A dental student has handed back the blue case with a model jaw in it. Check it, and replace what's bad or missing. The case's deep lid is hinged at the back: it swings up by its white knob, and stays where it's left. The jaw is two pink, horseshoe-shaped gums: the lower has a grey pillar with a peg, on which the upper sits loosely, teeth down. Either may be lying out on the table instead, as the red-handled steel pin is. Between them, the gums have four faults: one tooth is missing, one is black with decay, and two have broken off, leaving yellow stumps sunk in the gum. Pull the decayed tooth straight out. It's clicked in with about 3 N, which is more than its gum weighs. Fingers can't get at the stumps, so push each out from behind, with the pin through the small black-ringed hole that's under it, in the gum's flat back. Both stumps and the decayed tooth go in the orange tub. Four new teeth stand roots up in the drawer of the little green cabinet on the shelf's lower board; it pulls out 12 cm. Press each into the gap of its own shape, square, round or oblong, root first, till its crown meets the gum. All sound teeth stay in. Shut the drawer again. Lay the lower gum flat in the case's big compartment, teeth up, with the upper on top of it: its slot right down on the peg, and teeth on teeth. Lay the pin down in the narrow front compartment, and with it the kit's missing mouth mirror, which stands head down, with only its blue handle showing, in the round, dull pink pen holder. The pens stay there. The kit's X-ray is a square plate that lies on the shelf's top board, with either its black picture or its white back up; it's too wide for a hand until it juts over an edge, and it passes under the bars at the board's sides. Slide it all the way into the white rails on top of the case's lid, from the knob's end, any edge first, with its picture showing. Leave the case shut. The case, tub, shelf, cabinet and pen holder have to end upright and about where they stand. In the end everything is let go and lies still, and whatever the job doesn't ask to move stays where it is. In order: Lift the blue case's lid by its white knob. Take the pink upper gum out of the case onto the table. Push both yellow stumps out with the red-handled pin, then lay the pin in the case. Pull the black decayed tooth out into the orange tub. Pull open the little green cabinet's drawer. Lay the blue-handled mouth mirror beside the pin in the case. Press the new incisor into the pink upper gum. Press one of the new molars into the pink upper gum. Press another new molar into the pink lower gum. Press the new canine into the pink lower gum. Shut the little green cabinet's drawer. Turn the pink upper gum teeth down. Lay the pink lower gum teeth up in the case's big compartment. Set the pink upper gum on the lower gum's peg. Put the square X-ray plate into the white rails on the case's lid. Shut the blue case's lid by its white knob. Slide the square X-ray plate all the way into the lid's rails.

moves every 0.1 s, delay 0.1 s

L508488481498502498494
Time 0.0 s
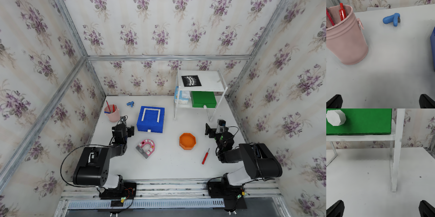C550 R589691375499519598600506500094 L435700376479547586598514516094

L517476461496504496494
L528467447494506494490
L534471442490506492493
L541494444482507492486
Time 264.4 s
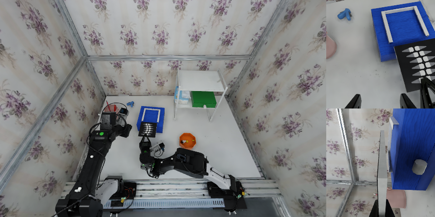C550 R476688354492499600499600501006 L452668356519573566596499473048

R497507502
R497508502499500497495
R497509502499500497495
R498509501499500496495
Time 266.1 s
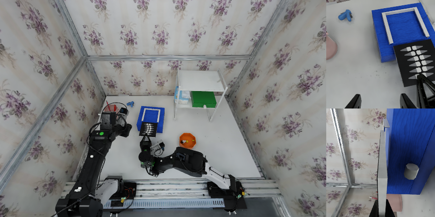C550 R476692356493501600498600499006 L452668356519572567596499474048

R500504500
hold
hold
hold
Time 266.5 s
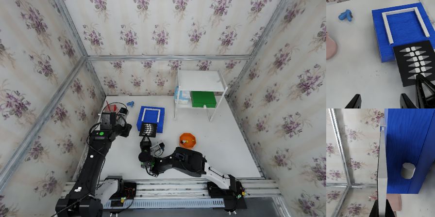C550 R476693356493501600497600499006 L452668356519572567596499474048

hold
R500502501
R501503502
R501503503
R500501505
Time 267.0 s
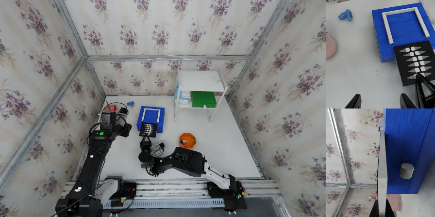C550 R476693356493501600497600499006 L452668356519572567596499474048

R501501506
R501501508
R501501508
R500501509
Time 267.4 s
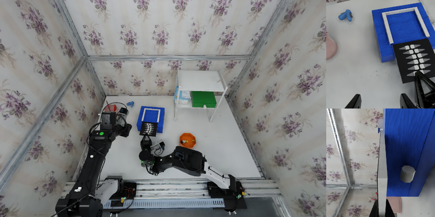C550 R477693358493501600496600499006 L452668356519572567596499474048

R500501510
R500501512
R500501515
R500501516
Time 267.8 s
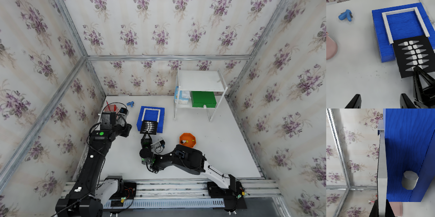C550 R477693363493501600496600499006 L452668356519572567596499474048

R501501516
R501501514
R500501508
R500501507
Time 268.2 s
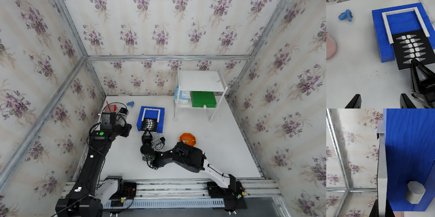C550 R477693367493501600496600499006 L452668356519572567596499474048

R500501507
R500501508
R500501509
R500501508
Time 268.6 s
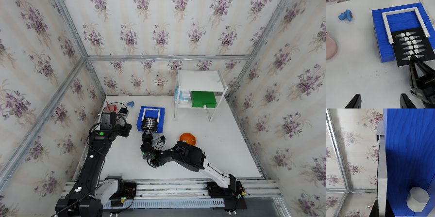C550 R478693369493501600496600498006 L452668356519572567596499474048

R499501505
R499501502
hold
hold
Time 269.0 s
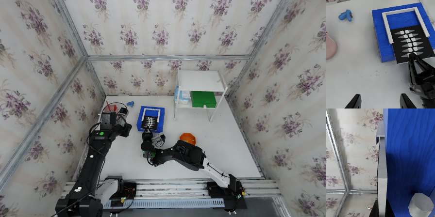C550 R478693370493501600496600498008 L452668356519572567596499474048

hold
R499501500500499500522
R499501500500499500522
R499501500500500500517
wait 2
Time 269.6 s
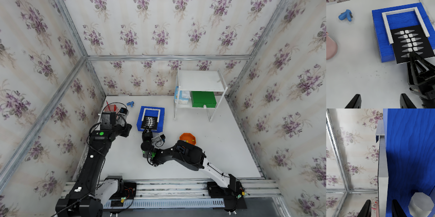C550 R477693370492501600496600498027 L452668356519572567596499474048

hold
L518515501488497502494
L537529501476493505494
R500500489 L550541501466490507488
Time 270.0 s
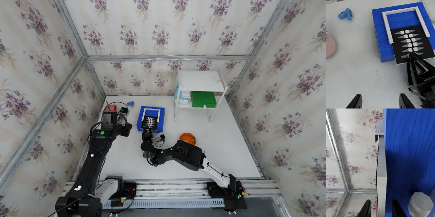C550 R477693370492501600496600498027 L458669357519576562596499472042

R500500479 L545550497461484509490
R499500464 L536552492461481511488
R498500450 L532544490463480511492
R515492454500500489500 L520536490472484509494
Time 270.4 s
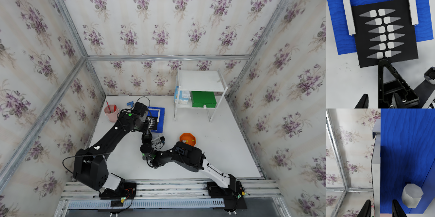C550 R476697360490503599500600497027 L479686361507596526599497483026

R534482466500500479500 L508532490479487508500
R560469485499500465500 L496529490487491506500
R573457499498499457500 L493526497492494505500
R578457504495496451505 L493519498495497504500
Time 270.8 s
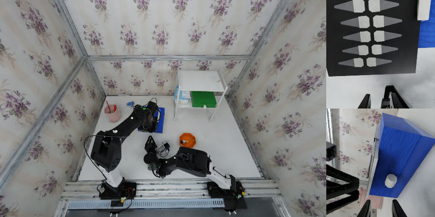C550 R490694354490508599529596495027 L482693361502599515600499490024

R577465504492492447505 L493514497496498503500
R576477502489488445500 L492510494496499503500
R575486499486486443500 L491509493496499503500
R576491498483483445500 L491509492496499503500
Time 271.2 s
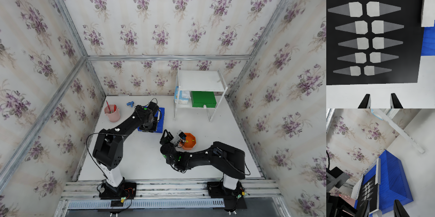C550 R515680357492520598569572491031 L483695362503599515600499491024

R576494496480481447500 L491509492496499504500
R578497494478478450505 L492508492496499503500
R578502492476475453505 L494505493497499503500
R577506489475472457500 L495504495497499502500
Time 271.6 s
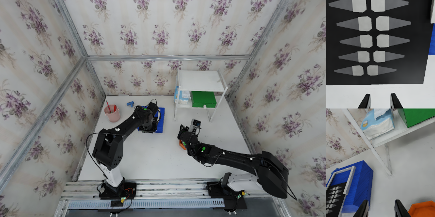C550 R546672360493543590594532492036 L481696361501599514600500492024

R573505486474470462500 L497503496
R562499485476468471500 L498502498
R553494485479466479500
R542495484482466485505
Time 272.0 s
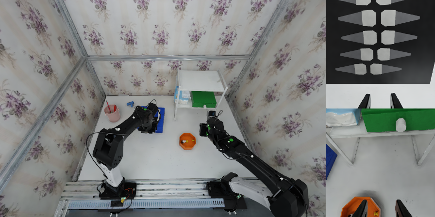C550 R574670360494564576600505503037 L480697360500599512600501492024

R534494483486467490505
R511496484491472495500
R494499486496478498500
R483499489499483500500
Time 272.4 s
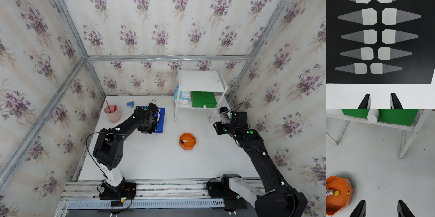C550 R583670358486573567598501520040 L480697360500599512600501492024

R487496493501489500500
R491494496502493500500
R494493498503495500500
R495492499503497501500
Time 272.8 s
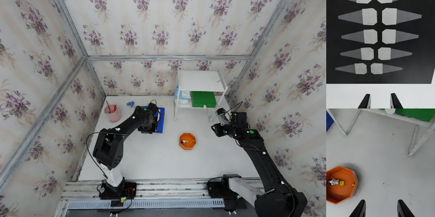C550 R581671356481575564596501527040 L480697360500599512600501492024

R496492500503498501500
R498493500
R499496501
hold
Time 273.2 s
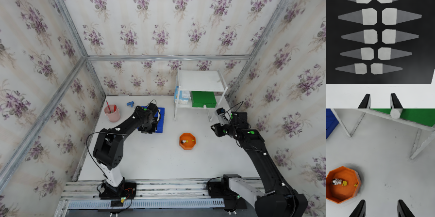C550 R580669356479573565596502529040 L480697360500599512600501492024

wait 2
L500500504
L500500509
L500500513
L501497516
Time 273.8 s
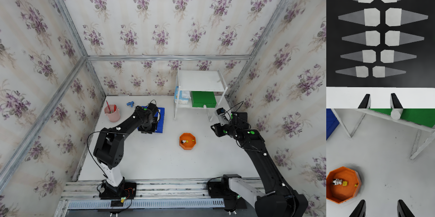C550 R580669356479573565596501529040 L480699362499599511600502494024

L502495516
L502495516
L503495512
L503495512
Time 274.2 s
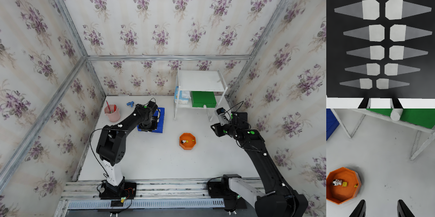C550 R580668356479572566596501529040 L479699365499599511600502494024

L503495511502501499500
L503495511
L502495510
L503494511
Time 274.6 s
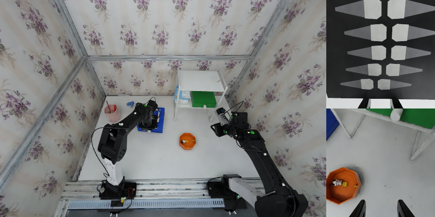C550 R580668356479572566596501529040 L479699367498599510600502495024

L503493512
L503493512
L503494509
L503495506
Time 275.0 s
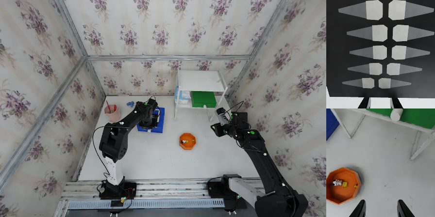C550 R580668356479572566596501529040 L480698370499599511600502495024

L503495504
L503495504
L503495504
L503495504
L502496503
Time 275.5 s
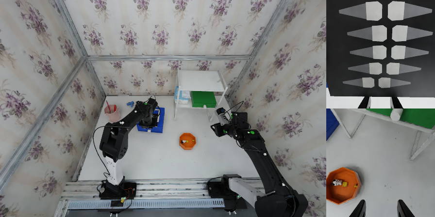C550 R580668356479573566596501529040 L480698370499599512600502494024

L502498502
L501499501
hold
L501499502
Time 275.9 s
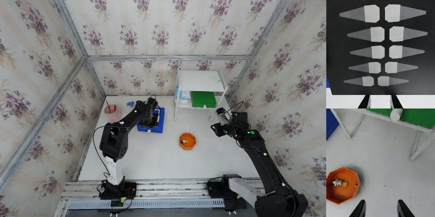C550 R580668356479573566596501529040 L480697371499599512600502493024

L501499503
L501500504
L500500504
L500501504
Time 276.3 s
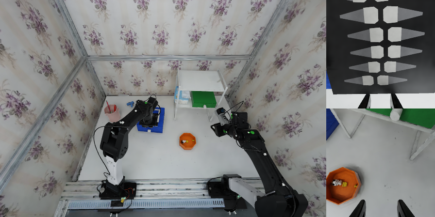C550 R580668356479573566596501529040 L480697372499599512600502493024

L500500504
L500501505
L500501505
L500502506
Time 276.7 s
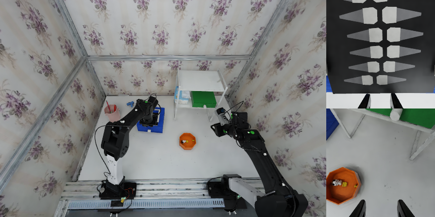C550 R580668356479573566596501529040 L481697373499599512600502493024

L499503506
L500503507
L500503508
L500502510
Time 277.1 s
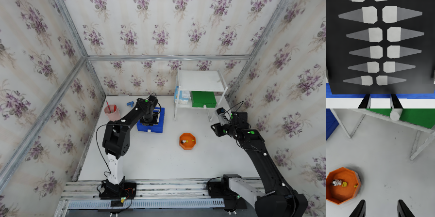C550 R580668356479573566596501529040 L481697376499599512600502493024

L500502511
L500503508
L500503506
L500503506
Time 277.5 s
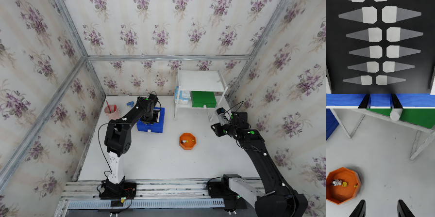C550 R580668356479573566596501529040 L481697378499599512600502493024

L500502506
L499503507
L499503507
L500502508
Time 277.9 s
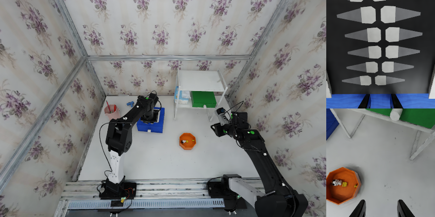C550 R580668356479573566596501529040 L481697379499599511600502493024

L500502508
L500502508
L500502508
L500502508
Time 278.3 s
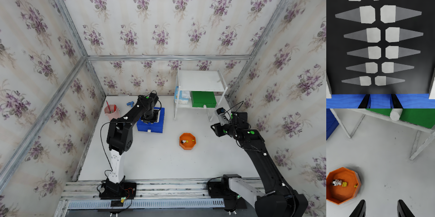C550 R580668356479573566596501529040 L481697379499600509600502493024

L500502508
L500502508
L500502507
L501502507
L501502507
L501502506
L501502506
L501502506
L501502506
L501502506
L501502506
L501502506
L501502506
L500497501
L500492496
L499482490
L498472485
L490461477507501499500
L482450468511503498500
L465443456520506496507
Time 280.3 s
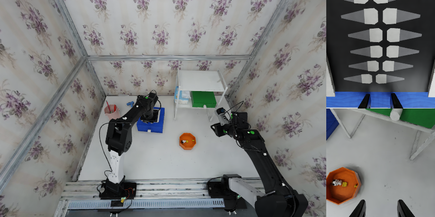C550 R580668356479573566596501529040 L480693379501599516600501493024

L452443449526510495507
L445450447531512496509
L448453453534515496505
L457459459532517496507
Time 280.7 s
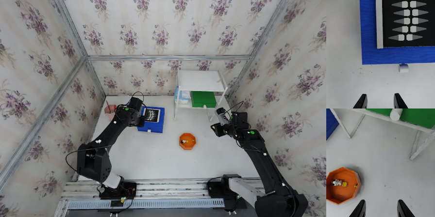C550 R580668356479573566596501529040 L461677365506588548599499489035

L465465462530518496505
L486479472518517497500
L505491480508516498500
L517500486500514499500
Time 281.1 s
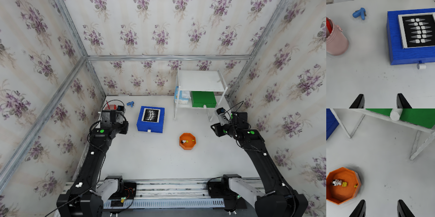C550 R580668356479573566596501529040 L447666360512570570598502482040

L517507485496511498500
L514506482496508498500
L513507482495507498500
L511507482495505498500
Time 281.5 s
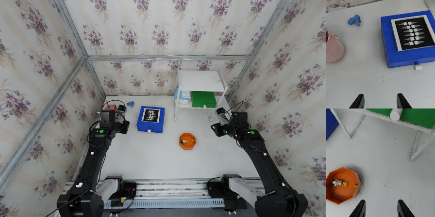C550 R580668356479573566596501529040 L449667360516570570597501477040

L507505485496503499500
L503505489496501499500
L501505493497500500500
L500504497
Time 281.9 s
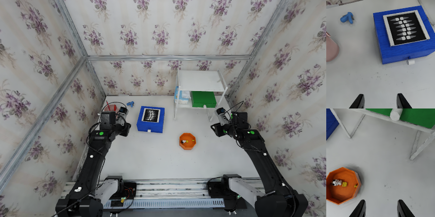C550 R580668356479573566596501529040 L451667356519572567597499474040

L499502499
hold
L499499501
L499499501
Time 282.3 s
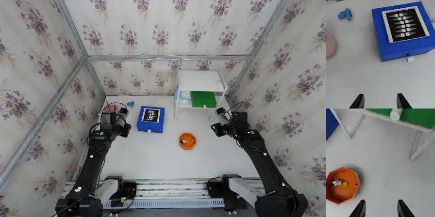C550 R580669356479573566596501529040 L452668356519573566596499474040

L499499501
L499499501
L499499501
L499499501
L499499502
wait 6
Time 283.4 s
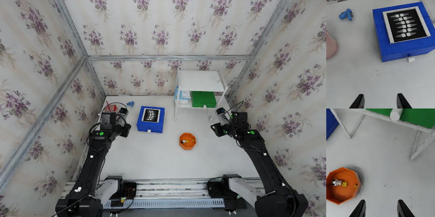C550 R580669356479573566596501529040 L451668356518572567597500474040

hold
hold
hold
hold
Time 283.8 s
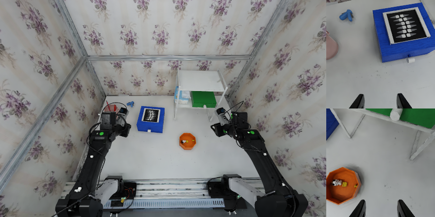C550 R580669356479573566596501529040 L451668356518572567597500474040

hold
hold
hold
hold
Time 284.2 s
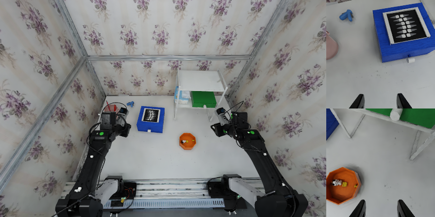C550 R580669356479573566596501529040 L451668356518572567597500474040

done
